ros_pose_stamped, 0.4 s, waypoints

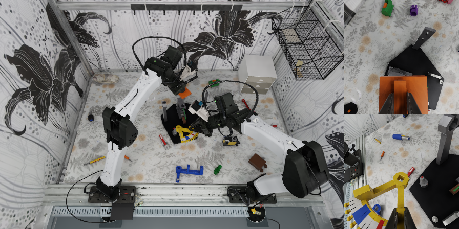R 248 -43 171, 4 81 -58, 88 -30 -36, 10. L 424 2 226, 28 -42 -86, -83 -56 1, 15. Camera -125 39 903, 52 1 -86, 0 -100 -1
right_pose: {position: {x: 0.2482, y: -0.0432, z: 0.1714}, orientation: {x: -0.766, y: -0.450, z: -0.252, w: 0.384}}
right_gripper: {position: 0.0100}
left_pose: {position: {x: 0.4237, y: 0.0019, z: 0.2256}, orientation: {x: 0.852, y: -0.453, z: 0.229, w: 0.127}}
left_gripper: {position: 0.0154}

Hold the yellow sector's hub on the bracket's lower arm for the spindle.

right_pose: {position: {x: 0.3285, y: -0.0827, z: 0.1638}, orientation: {x: -0.737, y: -0.464, z: -0.401, w: 0.284}}
right_gripper: {position: 0.0000}
left_pose: {position: {x: 0.4183, y: 0.0046, z: 0.2271}, orientation: {x: 0.853, y: -0.455, z: 0.224, w: 0.123}}
left_gripper: {position: 0.0000}
